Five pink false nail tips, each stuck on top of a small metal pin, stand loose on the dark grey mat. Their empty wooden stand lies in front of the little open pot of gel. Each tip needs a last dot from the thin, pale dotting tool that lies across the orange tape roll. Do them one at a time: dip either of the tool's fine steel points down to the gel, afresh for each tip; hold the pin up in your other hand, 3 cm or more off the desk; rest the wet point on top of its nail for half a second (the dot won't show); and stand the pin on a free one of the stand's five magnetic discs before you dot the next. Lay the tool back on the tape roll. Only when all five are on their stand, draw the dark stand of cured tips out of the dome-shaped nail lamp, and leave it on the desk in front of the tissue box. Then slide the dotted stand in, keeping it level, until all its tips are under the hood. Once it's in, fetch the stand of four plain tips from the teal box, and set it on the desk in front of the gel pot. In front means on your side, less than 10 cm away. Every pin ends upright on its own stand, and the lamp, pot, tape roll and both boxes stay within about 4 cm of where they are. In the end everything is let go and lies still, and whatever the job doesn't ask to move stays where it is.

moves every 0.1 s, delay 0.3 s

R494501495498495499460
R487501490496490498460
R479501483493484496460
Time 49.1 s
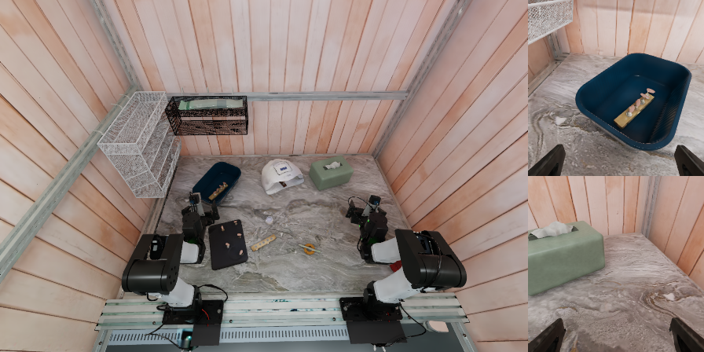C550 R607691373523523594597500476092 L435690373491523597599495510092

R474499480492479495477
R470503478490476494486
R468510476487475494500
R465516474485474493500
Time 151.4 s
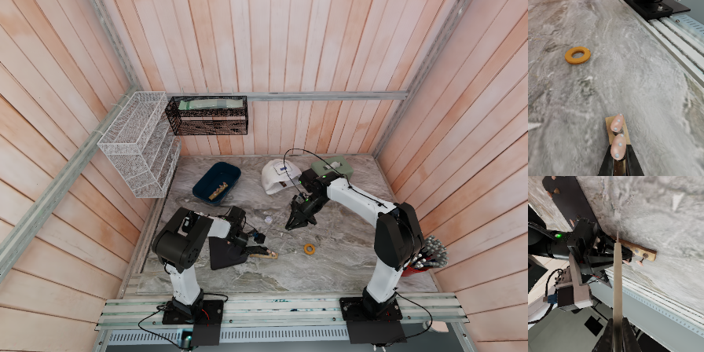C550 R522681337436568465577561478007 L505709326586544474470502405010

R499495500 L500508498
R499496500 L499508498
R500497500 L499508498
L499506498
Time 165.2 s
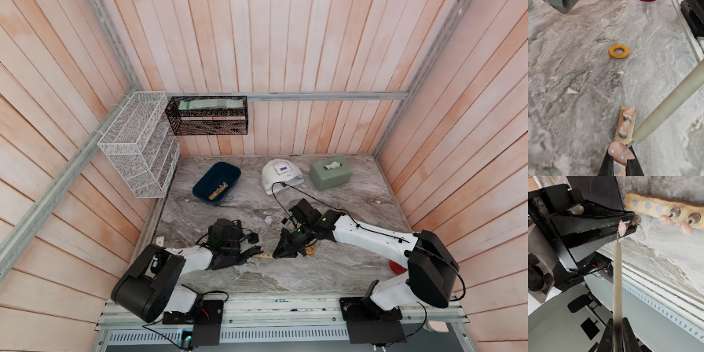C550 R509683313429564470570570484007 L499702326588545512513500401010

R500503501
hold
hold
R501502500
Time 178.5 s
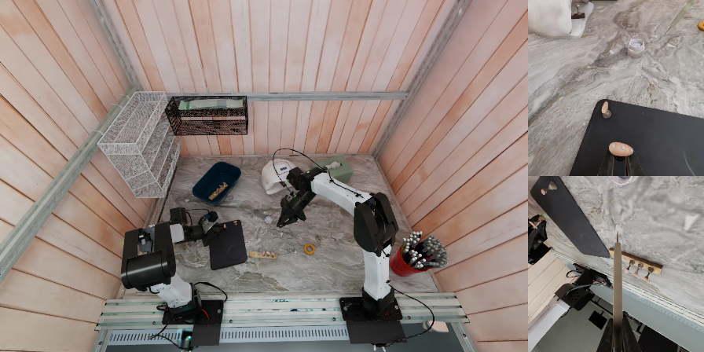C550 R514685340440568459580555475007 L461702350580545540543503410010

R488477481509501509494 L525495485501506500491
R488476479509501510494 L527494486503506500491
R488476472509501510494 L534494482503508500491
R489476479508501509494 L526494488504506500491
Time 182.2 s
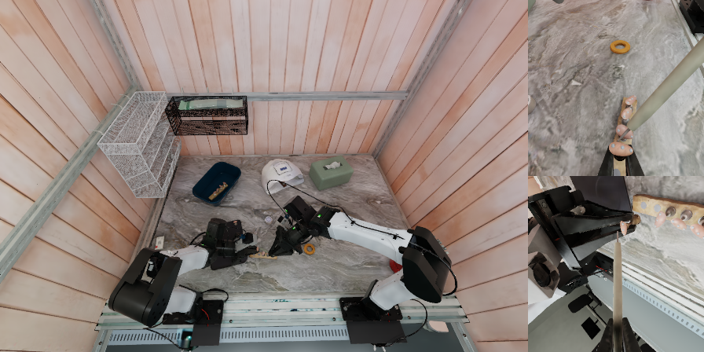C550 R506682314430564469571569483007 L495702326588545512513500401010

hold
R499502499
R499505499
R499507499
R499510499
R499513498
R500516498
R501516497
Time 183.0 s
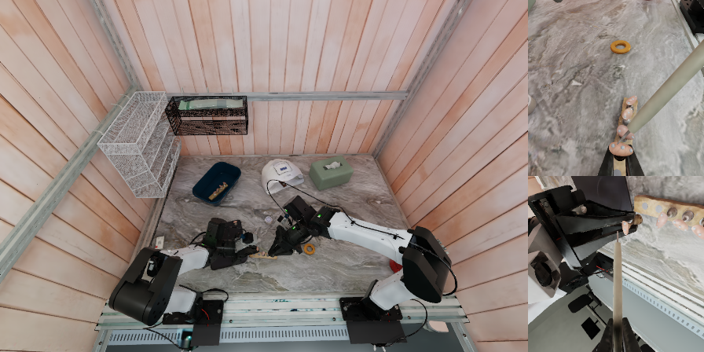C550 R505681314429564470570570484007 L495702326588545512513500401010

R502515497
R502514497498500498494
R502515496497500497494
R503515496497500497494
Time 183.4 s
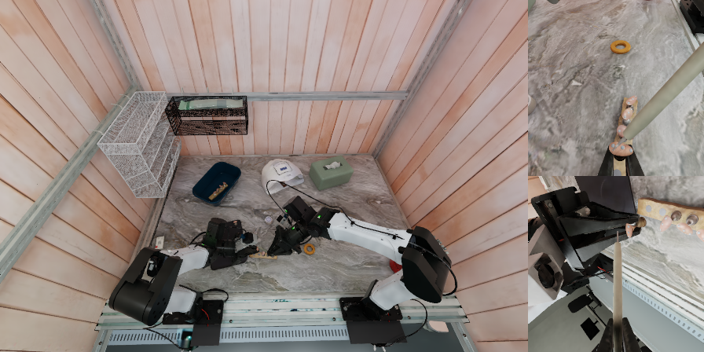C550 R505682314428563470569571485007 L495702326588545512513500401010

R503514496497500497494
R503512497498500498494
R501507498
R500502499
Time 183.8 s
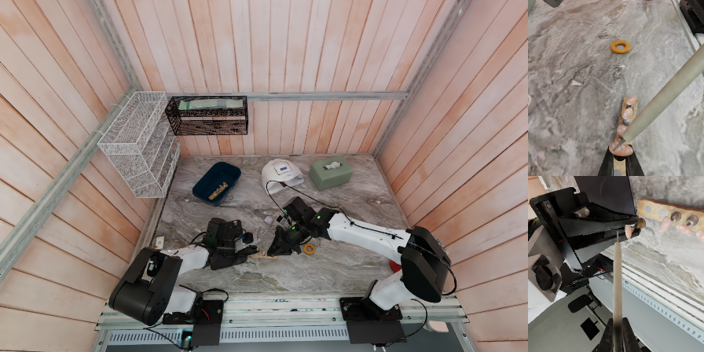C550 R505683314429563470569570484007 L495702326588545512513500401010

hold
hold
hold
hold
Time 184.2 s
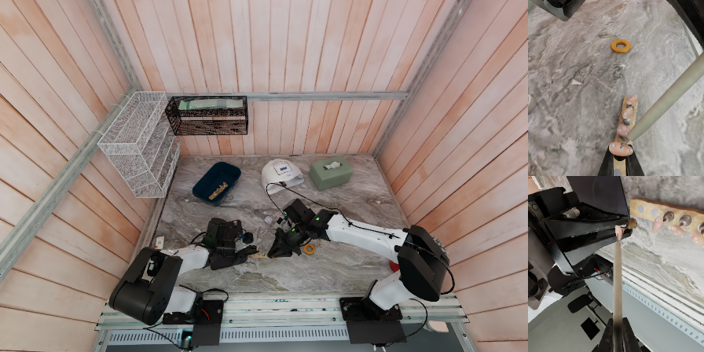C550 R505685314429564470570570484007 L495703326588545512513500401010

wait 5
R501502499
R501503499
R501503499
R501503500
R501502500
R501502500
R501502500
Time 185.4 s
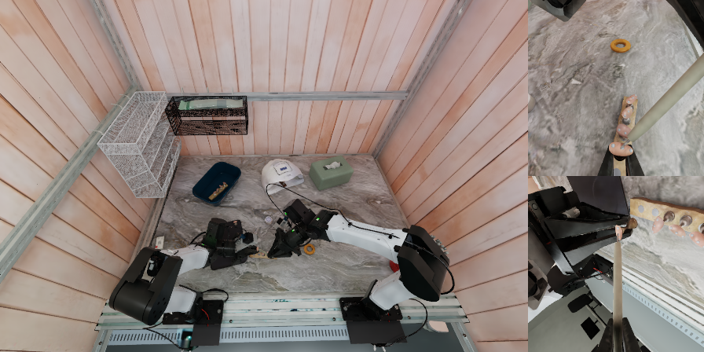C550 R505685314429563469570570484007 L495703326588546511513500401010

R501502500
R501500500
R502498500
R503493500 L500500500
R504489500 L500501500
R512485512498500497494 L499505500
R520483525497501497494 L499510500
R525483535497500497494 L498515500
R526486538497499498494 L497520498
R519487525498496500494 L497518496
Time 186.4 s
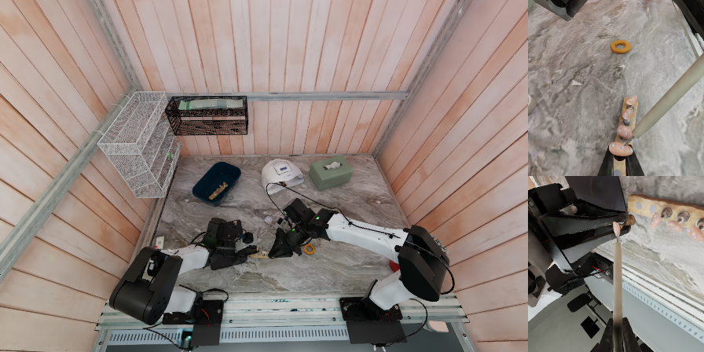C550 R506684314431565468571568483007 L495702326589545512513501401010

R517486520498495501494 L497517494
R515485517499495502494 L498515494
R512484518499495503494 L497516494
R511485516500496503494 L497516494498499502491
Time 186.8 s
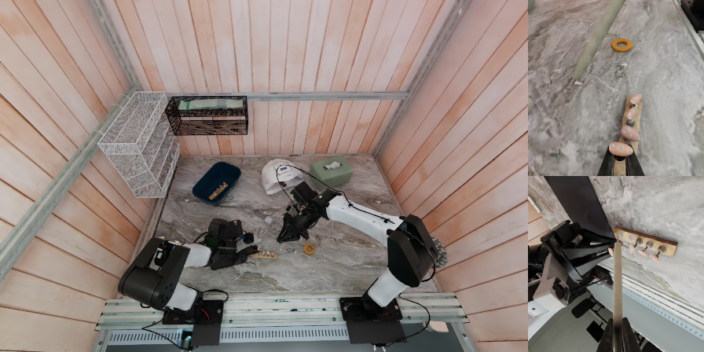C550 R515683328434568468575562477007 L496705327589543511512502401010

R508487511500497503494 L497514494497498502491
R506487508500497503494 L497513493497498502491
R505487508500498503494 L497513493496498503491
R504486511501498504494 L497514493496499503491
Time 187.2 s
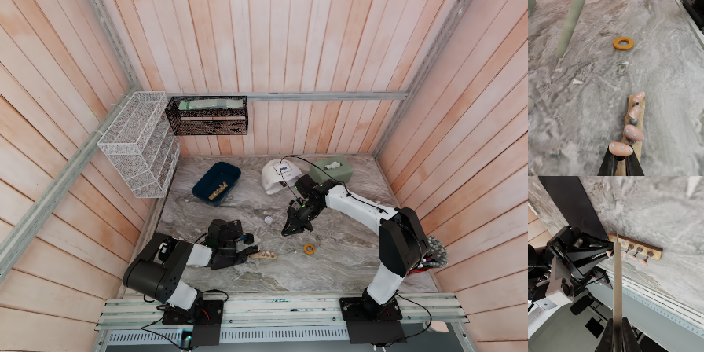C550 R518683333435568466576561477007 L496707328590543512512503401010

R504487511501499504494 L497515493496498503491
R503487511501499504494 L497516493496498503491
R502487509501499504494 L497515493496498503491
R500487507501499504494 L496515494496498504491
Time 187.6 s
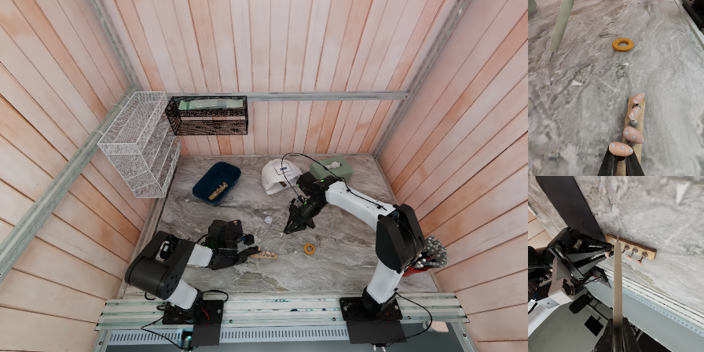C550 R521682335437569464577560478007 L496707328590542512512504401010

R499488504501499504494 L496515494496498504491
R499488504501499504494 L496515494495498504491
R498488504501499504494 L495514494495497504491
R498488505501499504494 L495513495495497504491
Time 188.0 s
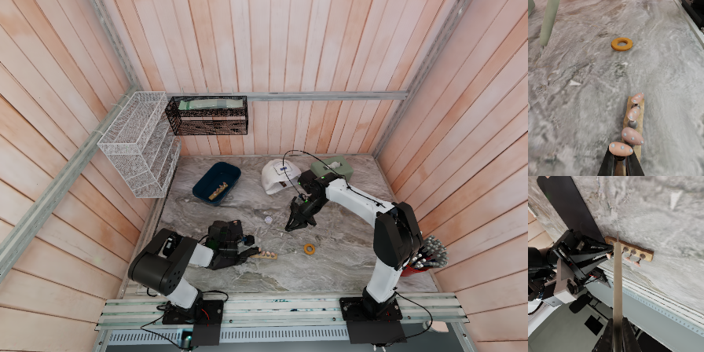C550 R521682336437569464577559477007 L497708327590541512511504401010

R498490504501500504494 L495513495496497504491
R499494501501500503494 L495513495496498504491
R500497499 L495512495496498504491
L496508497497498503491
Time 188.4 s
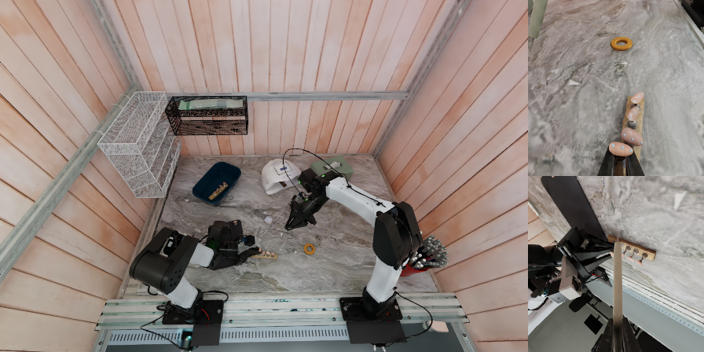C550 R521680337436568464576561478007 L497708327590542512511504401010

L497506498498499502491
L498504498
L499502499
hold
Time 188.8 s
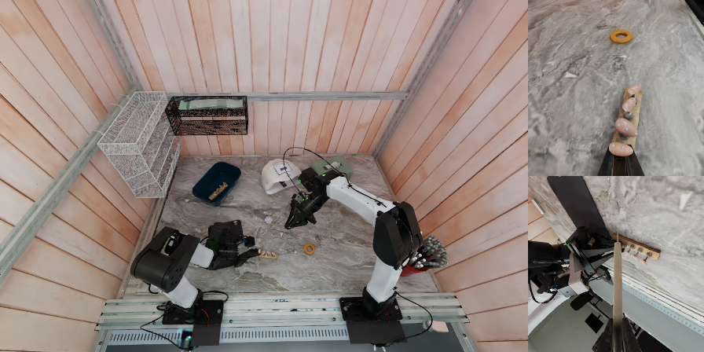C550 R521679338435566463575562479007 L496711326589544512513502401010

hold
hold
hold
hold
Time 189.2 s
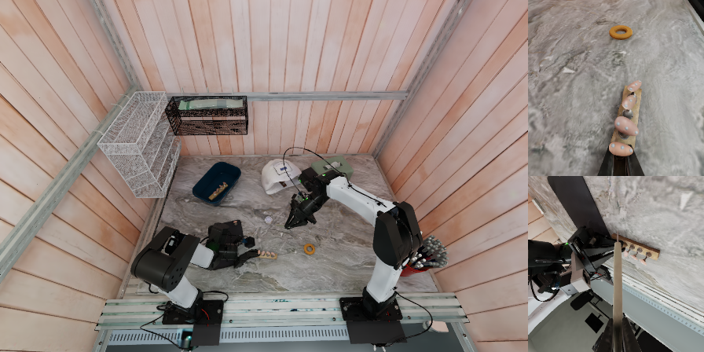C550 R521679338435566463575562478007 L496711326588545512513500401010

hold
hold
hold
hold
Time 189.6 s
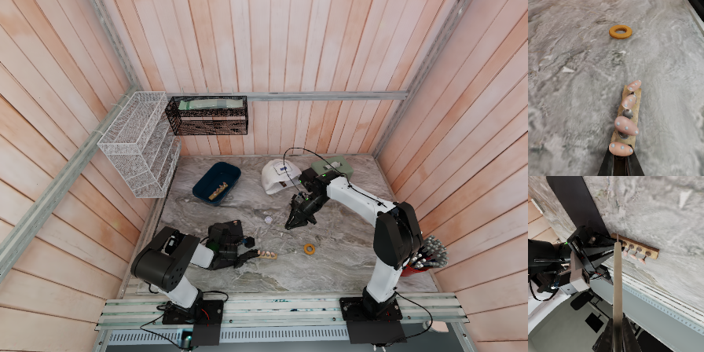C550 R521679337435566464575562479007 L496711326588545512513500401010

hold
L500499500500500500520
L500500500500500500520
L500499500500500500516
L501498501
L501498501
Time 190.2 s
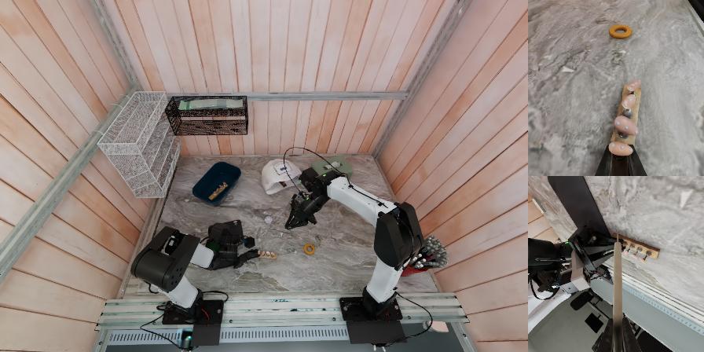C550 R521679337435566464575562479007 L496712326588546511513499401029

L501498501
L492494501
L484490500
R497504507499500499494 L476483497
R494507513498500498494 L473478495
R488512526497500496494 L470479497499502499500
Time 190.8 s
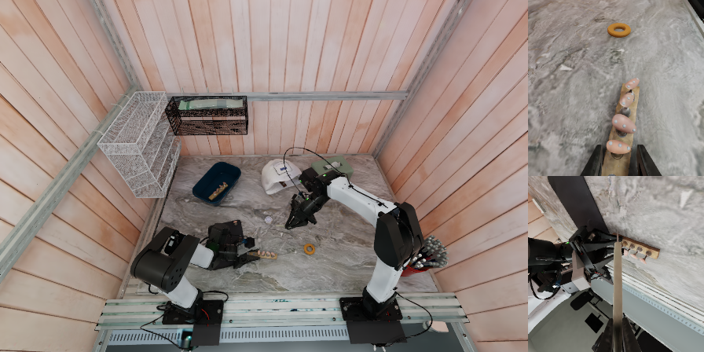C550 R521679337435566464575562479007 L494711326588546512514500401029

R483519535495500495494 L468483499497502500500
R488519528495500495494 L477491496495502500500
R492520522494500494494 L480497501495502499500
R494518519494500493494 L480502508495501498500
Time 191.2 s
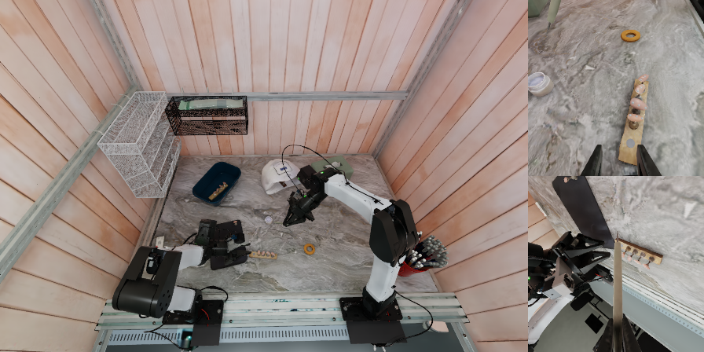C550 R518680344435566464575562479007 L484703330587545518517505402029

R491517523495500494494 L475503520496498498500
R494522516496500494494 L475502526498498498500
R499524507496500495494 L476501526499498498500
R501523502496500495494 L477501526499497497500
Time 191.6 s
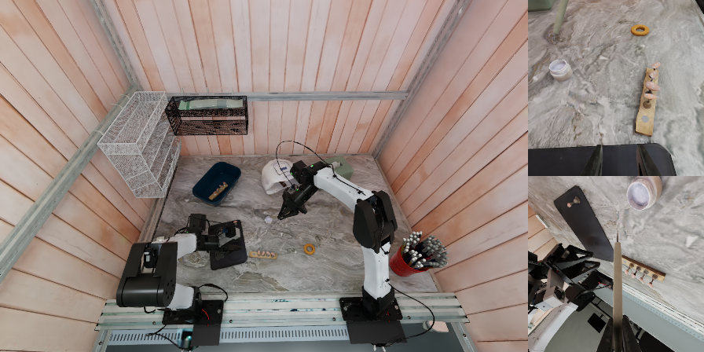C550 R514684352437567462577559476007 L476703335587547518520501402029

R501519501497499496494 L478501524498497497500
R501519501497499496494 L481501520498497497500
R501517501497500497494 L484500517497498497500
R501514501498500497494 L488500512497498497500
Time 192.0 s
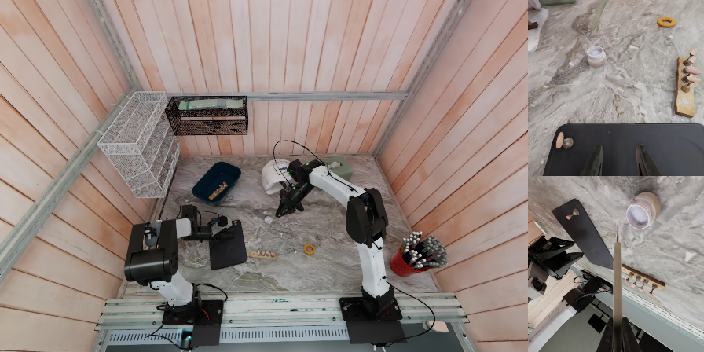C550 R513686353438568461578558476007 L469704345586547522523504403029

R501513501498500497494 L491500509497499497500
R501513501498500497494 L494500503497499496500
R501512500498500498494 L495500503497499496500
R500509500 L495500502497499496500
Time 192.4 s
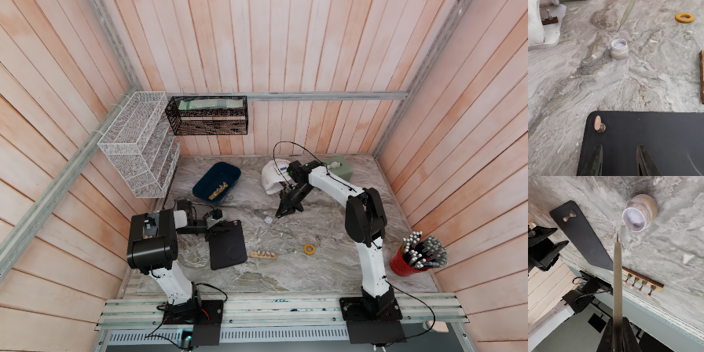C550 R513688353438568460578557475007 L463705353585547525526504404029

R500504500 L495500504497499497500
L495500504497498497500
L495500504496498497500
L495501504496498497500
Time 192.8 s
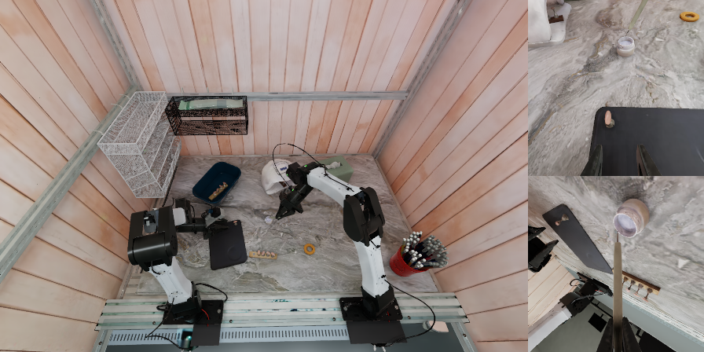C550 R513691353439568459579555474007 L461705355585547526527504404029

L496501503496498497500
L498501500496499497500
L499501497496499497500
L499500497496499497500
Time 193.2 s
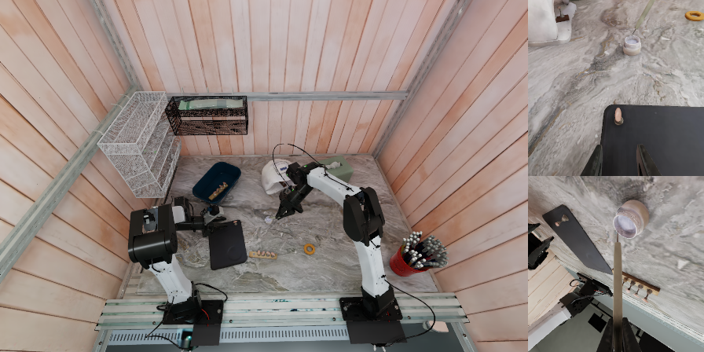C550 R513691354439568459579555475007 L460705357584547527528505404029

L499500497496499497500
L499500497496499497500
L500500498497499497500
L501500498498500498500
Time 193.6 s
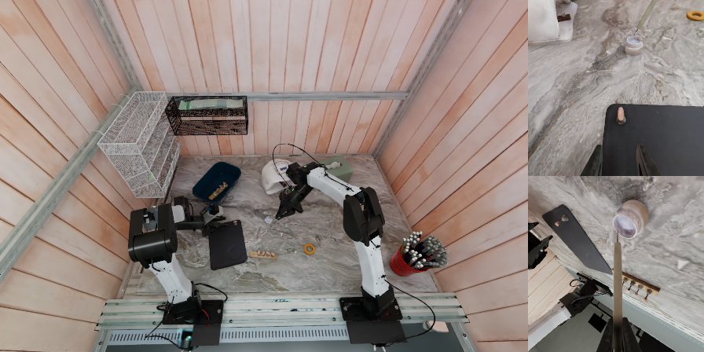C550 R513691354439568459579555474007 L459705357584547527528504404029

hold
hold
hold
hold
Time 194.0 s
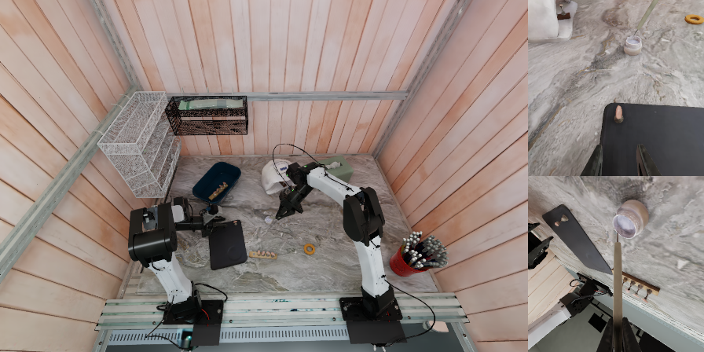C550 R513691353439568459579555474007 L459705357585546526529500404029

hold
R500504500 L506506503
R500509500 L512512505
R500508501 L512512505
R500508502 L515514503
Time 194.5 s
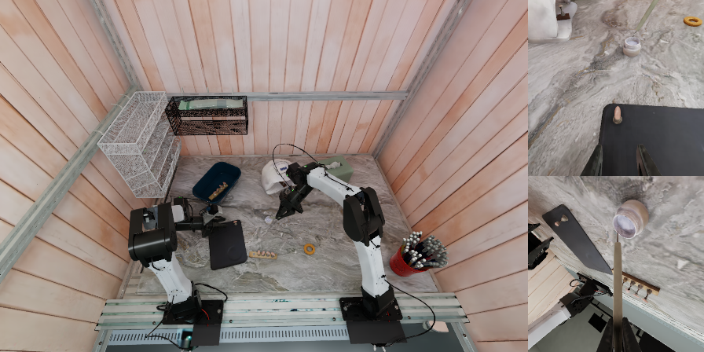C550 R513691353439568459579555474007 L459705357585545526529500404029

R499506502 L515513503
R500506502 L516513503
R500505502 L514512503
R500504502 L511511503500499500500
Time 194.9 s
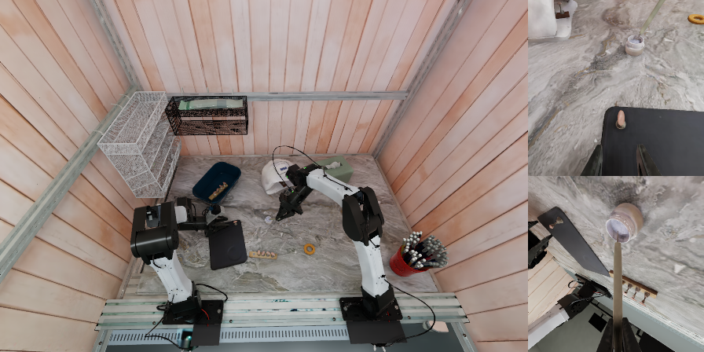C550 R514694353440568459580555474007 L462708358586545526529500404029

R500503502 L509509503
R500502501 L510509502
L511507502
L512507502
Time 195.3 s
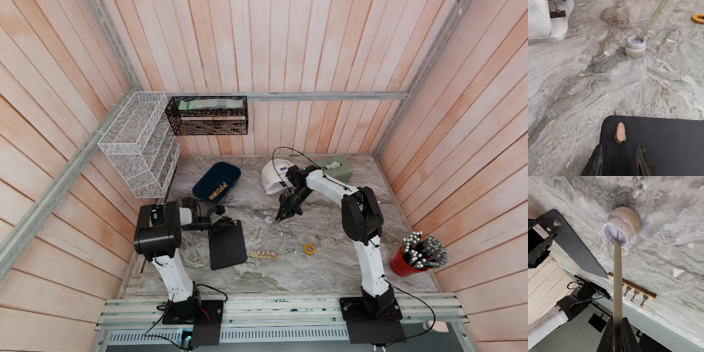C550 R514695353440568459580555474007 L466710359586544526529500404029

L508506501
L505506499
L503506499
L503506498
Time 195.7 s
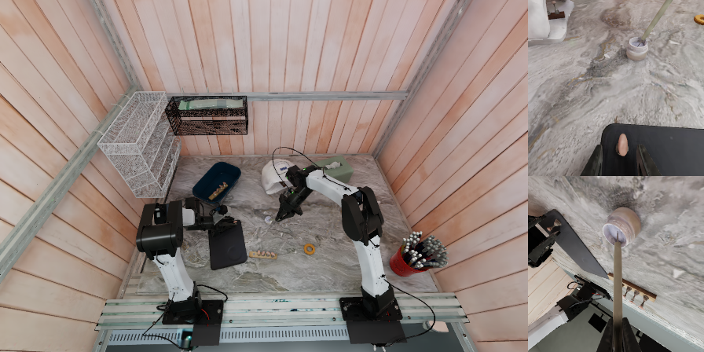C550 R513695353439568459579555474007 L468711360586543526528500404029

L503506497
L503506497
L502506497
L500504500
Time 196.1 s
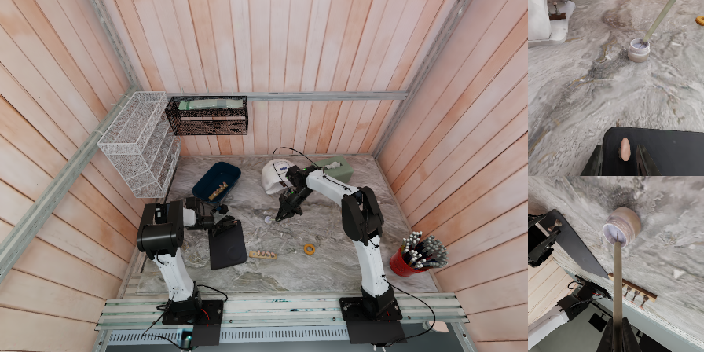C550 R513695353439568459579555474007 L469711361586543526529500404029

L499502501
hold
hold
hold
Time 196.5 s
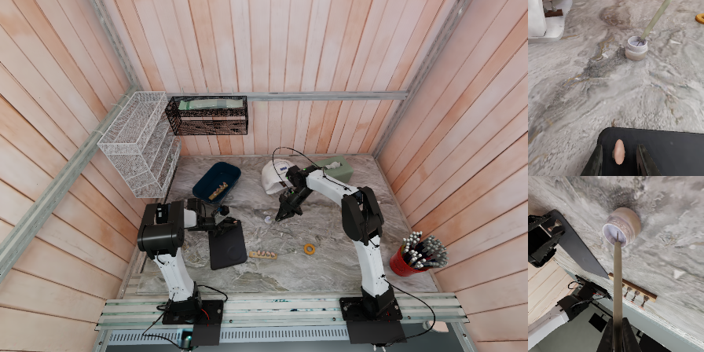C550 R513695353439568459579555474007 L469712360586544526529500404029

hold
hold
R501499501 L500500499500500500471
R501498501 L500500500500500500471
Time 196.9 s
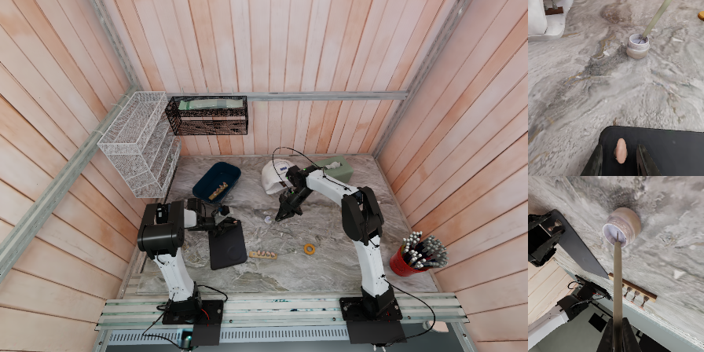C550 R513695353439568459579556474007 L469712360585545526529500404029

R500494501 L500500500500500500489
R500491501 L500499501501500500491
R500481501 L500498501500500500491
R500472501 L500497501500500500491
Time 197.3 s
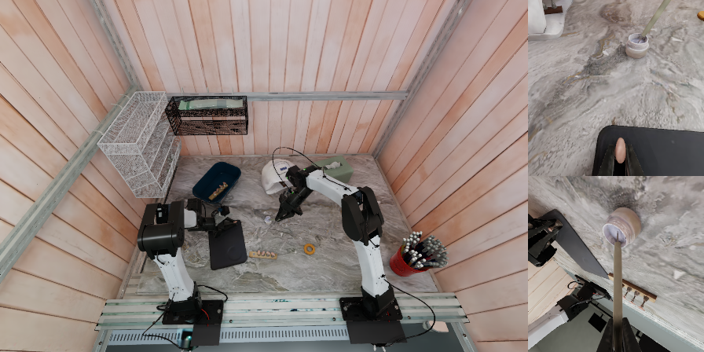C550 R513695353439568459579556474007 L469713360585545526529500404010

R496462494 L500491500
R494455486500500502494 L500485500
R491461470501500504494 L503473496
R488461459504500506494 L505462493502501500491
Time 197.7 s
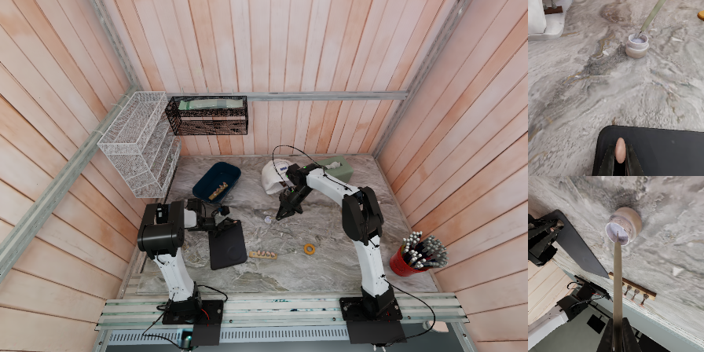C550 R514692355440569460580555475007 L469713360585545526529500404010

R486463458506500508494 L506461491
R482465463508500510494 L512475479500503499491
R481470469508501511494 L518490467497504499491
R482474469507501511494 L522498460496505499491
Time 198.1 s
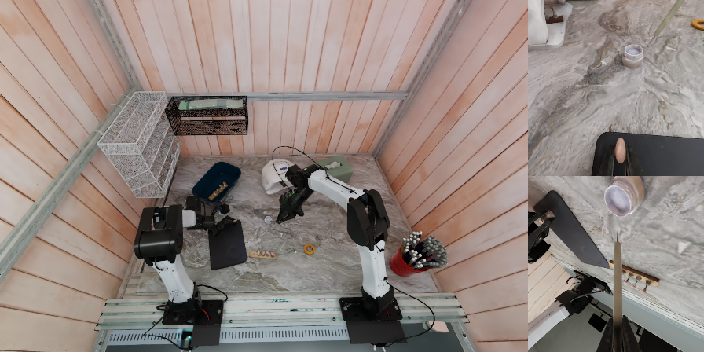C550 R513688343442570458581553475007 L470704359585545527529503404010

R481473466507501511494 L522497460498505499491
R480471466508501512494 L521494465501505500491
R480470468508501512494 L520494469503504500491
R480473472507501512494 L519495473503503500491
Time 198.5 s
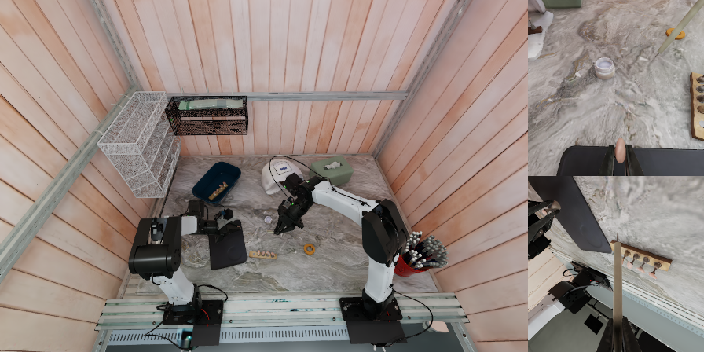C550 R510686332439569461579557478007 L477703346587545519523498403010

R481476478506502511494 L516496478503502500491
R483480483505502509494 L513495484504502500491
R485480486505502509494 L510494489504501500491
R486479489505501509494 L508494492504500500491
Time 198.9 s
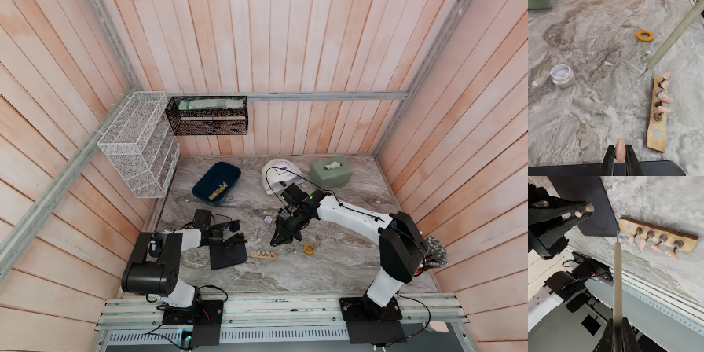C550 R507684322436568464576562481007 L483703335588545514517497402010

R489478492505501508494 L505495496503500500491
R489480494504500508494 L504496497503500500491
R489483495504500507494 L504496499503500499491
R490485494503500507494 L505496496503500499491
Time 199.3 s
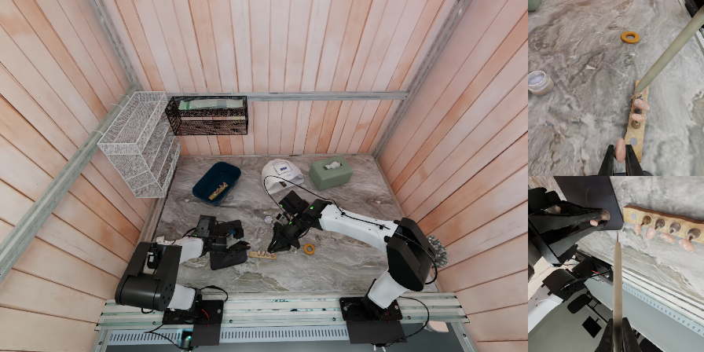C550 R504684317434567466575564481007 L487703329588546512514498401010

R490486493503499506494 L505495496504500499491
R490485493503499507494 L505494497504500500491
R489485493503499507494 L504494498504500500491
R491484495503499507494 L503495501504499500491
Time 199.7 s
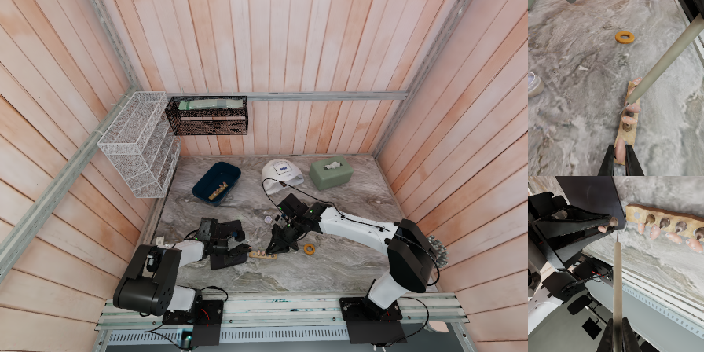C550 R503686316434567467574564481007 L488704327588545511513497401010

R492482497503499507494 L501496502503499499491
R493480498503500507494 L500496504503499499491
R494480498503499506494 L500495505503499499491
R494481497503499506494 L500495504503500499491
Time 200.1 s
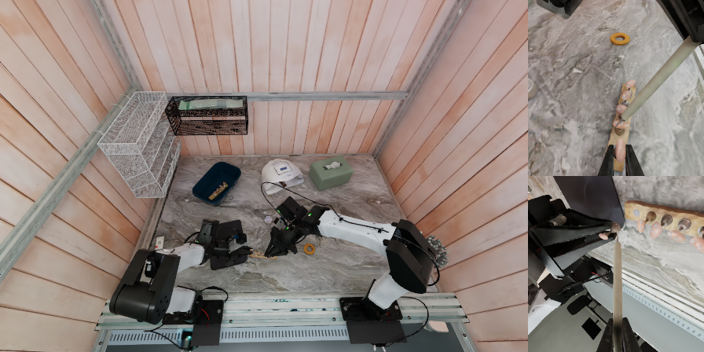C550 R502687315433567467574564481007 L489704325588546510513498401010

R494480497503499506494 L500495504503500500491
R494481497503499506494 L500495504
R495485499502499505494 L500496503
R497492500 L500497503
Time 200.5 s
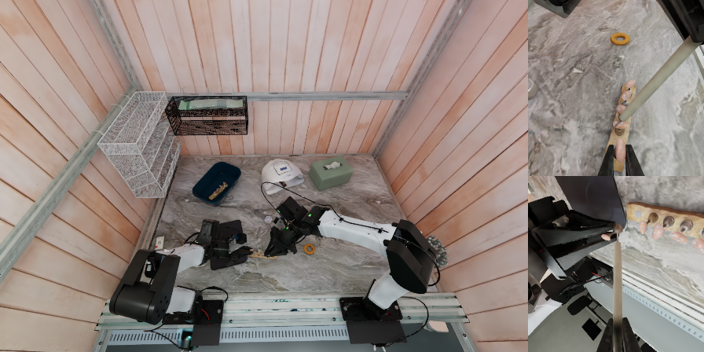C550 R502686315432566468573566482007 L489704325588545511513498401010

R498496500 L500498503
R498497500 L501498502
R498497500 L501498502
R498498500 L500498502
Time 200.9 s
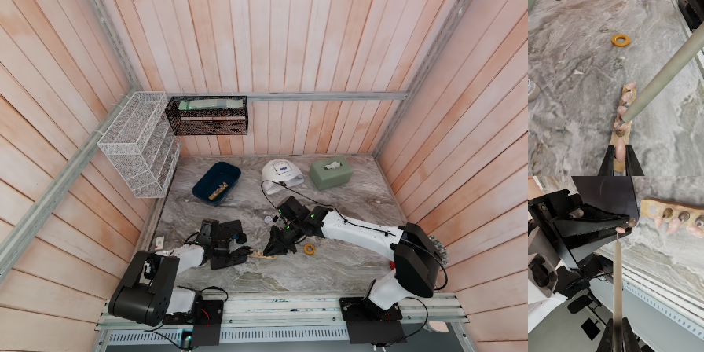C550 R501683314430565469571568483007 L489703325589545511513499401010

R499498501
hold
hold
L500501498
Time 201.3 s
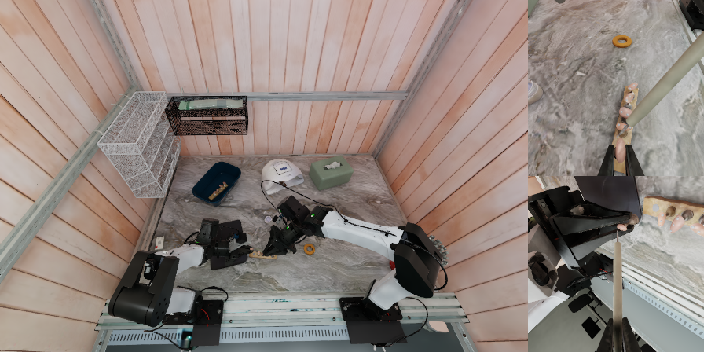C550 R501682314430564469570569483007 L489702326589545512513501401010

R500502500
R500502500
R500502500
R500502500
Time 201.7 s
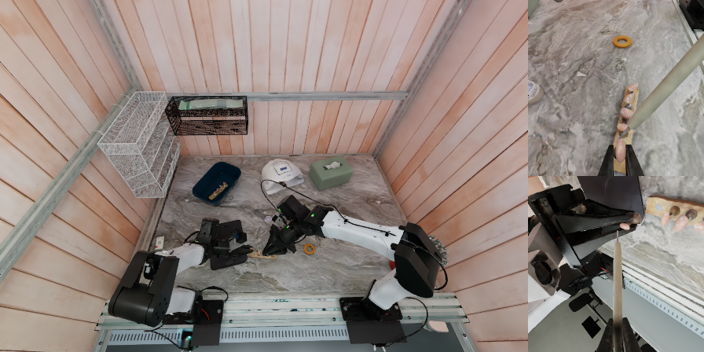C550 R500681314430564468570569484007 L489702326588545512513501401010

R500502500
R501502500
R499504499
R498506498
R498508498
R498511497
R500515497
R501518497498501497494
R502517497498501497494
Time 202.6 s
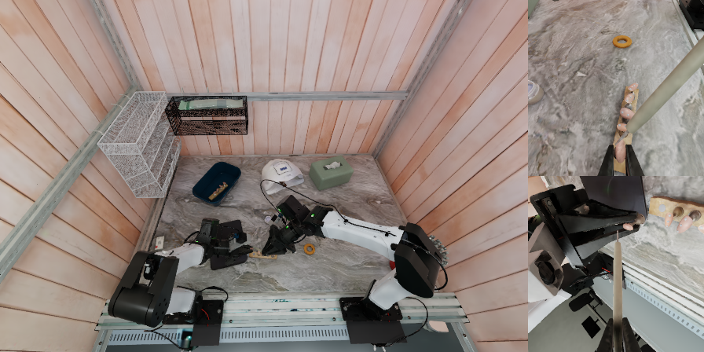C550 R500681314429563469569571485007 L489702326588545512513500401010

R502514497498501497494
R502512497
R503511497
R503511497499500497494
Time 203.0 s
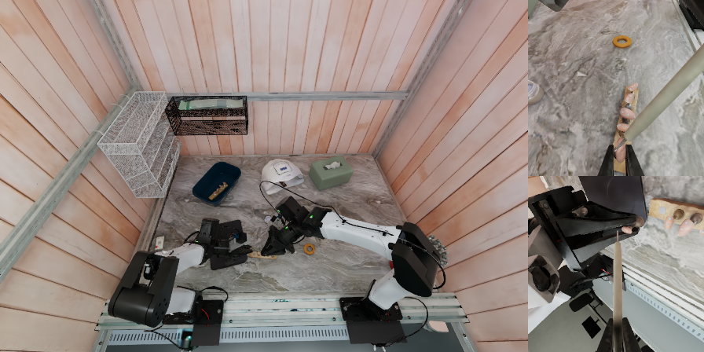C550 R499682314429563469569571484007 L489702326588545512513500401010

R503512496499500497494
R503510497
R502508499
R501503501
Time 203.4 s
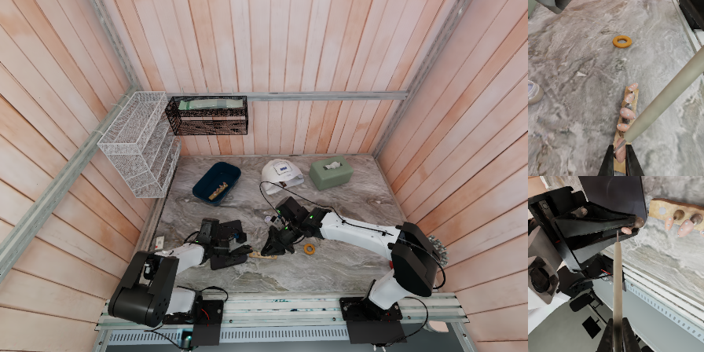C550 R499683314429563469569570484007 L489702326588545512513500401010

R501503501
R501502501
R501502500
R501502500
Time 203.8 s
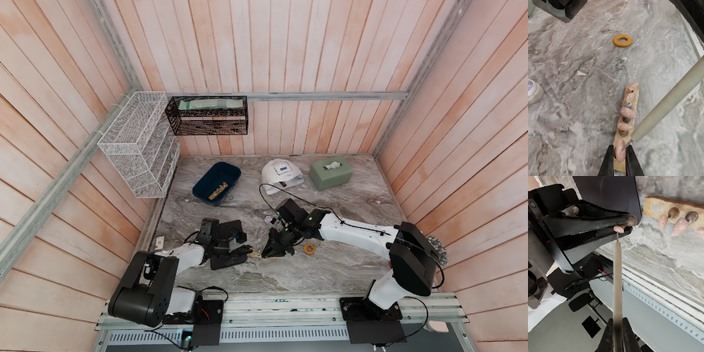C550 R499685314429563468570570484007 L489702326588546512513500401010

R501502500
R501502500
R501502500
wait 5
R501502500
R501502499
R501502499
R501502499
hold
hold
hold
